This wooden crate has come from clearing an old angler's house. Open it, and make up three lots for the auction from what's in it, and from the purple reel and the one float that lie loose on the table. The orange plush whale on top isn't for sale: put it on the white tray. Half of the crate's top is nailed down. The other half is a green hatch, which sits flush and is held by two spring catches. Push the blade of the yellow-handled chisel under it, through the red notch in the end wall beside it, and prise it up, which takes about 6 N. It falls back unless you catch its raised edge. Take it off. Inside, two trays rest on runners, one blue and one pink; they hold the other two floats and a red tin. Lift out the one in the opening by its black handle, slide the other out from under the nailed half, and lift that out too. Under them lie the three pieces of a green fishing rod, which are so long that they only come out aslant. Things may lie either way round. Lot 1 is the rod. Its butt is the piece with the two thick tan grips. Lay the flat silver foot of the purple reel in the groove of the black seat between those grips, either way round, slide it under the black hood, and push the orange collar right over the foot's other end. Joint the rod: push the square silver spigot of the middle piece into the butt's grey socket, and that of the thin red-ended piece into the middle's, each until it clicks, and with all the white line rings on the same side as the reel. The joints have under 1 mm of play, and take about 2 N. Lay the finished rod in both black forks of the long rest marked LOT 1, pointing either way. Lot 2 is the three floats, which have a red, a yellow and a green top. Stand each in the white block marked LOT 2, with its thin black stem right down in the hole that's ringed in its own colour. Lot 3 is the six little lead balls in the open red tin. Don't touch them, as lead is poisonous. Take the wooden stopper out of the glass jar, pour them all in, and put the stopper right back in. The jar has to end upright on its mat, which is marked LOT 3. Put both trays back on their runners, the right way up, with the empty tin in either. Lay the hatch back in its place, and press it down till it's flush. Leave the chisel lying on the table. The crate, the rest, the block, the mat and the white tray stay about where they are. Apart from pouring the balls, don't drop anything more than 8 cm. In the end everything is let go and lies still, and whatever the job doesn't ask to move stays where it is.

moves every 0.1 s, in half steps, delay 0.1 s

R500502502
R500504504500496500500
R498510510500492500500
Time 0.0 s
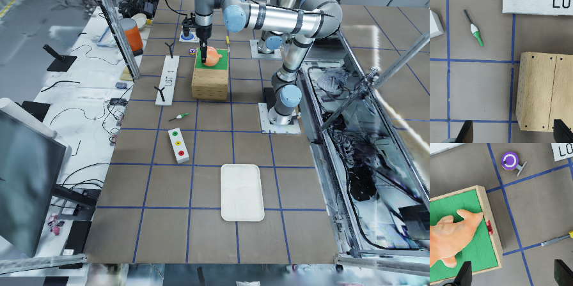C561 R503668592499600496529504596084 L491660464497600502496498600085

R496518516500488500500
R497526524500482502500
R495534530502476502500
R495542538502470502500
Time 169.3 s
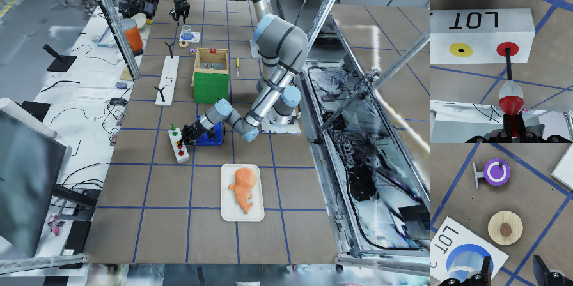C561 R441710630500600500417499445046 L460715366428564472536499407009

L500506502
L500506502
L500506502
L500508502
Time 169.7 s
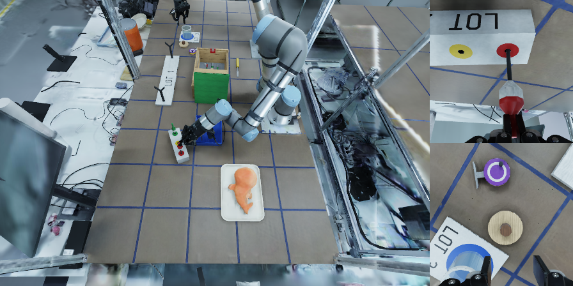C561 R441710630500600500417499445046 L460716366428564472536499407009

L500508502
L498508502
L498508500
L498508500
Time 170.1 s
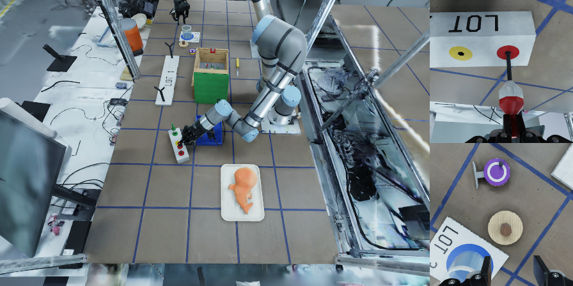C561 R441710630500600500417499445046 L460717366428564472536499407009

L498508500
L498508502
L500508502
L500508502
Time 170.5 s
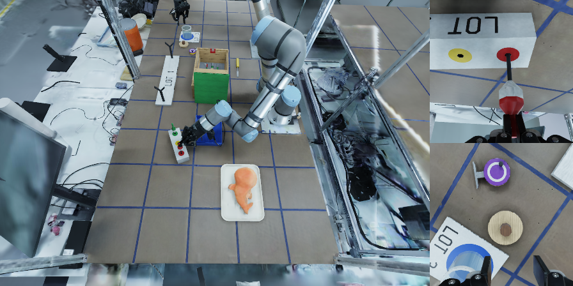C561 R441710630500600500417499445046 L460718366428564472536499407009

L500508502
L500508502
L498508502
L498508502
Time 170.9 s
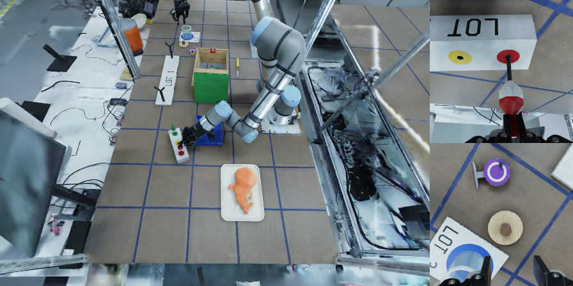C561 R441710630500600500417499445046 L460719366428564472536499407009

L498508502
L498506502
L500508502
L500508502
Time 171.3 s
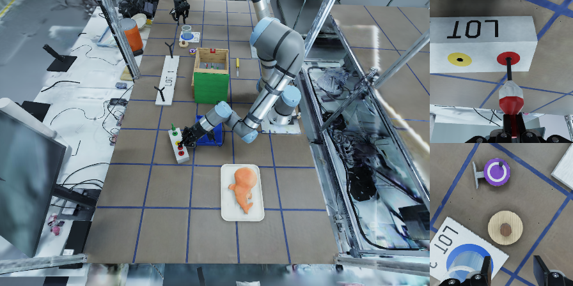C561 R441710630500600500417499445046 L460720366428564472536499407009

L500508502
L500508500
L500508500
L498508500
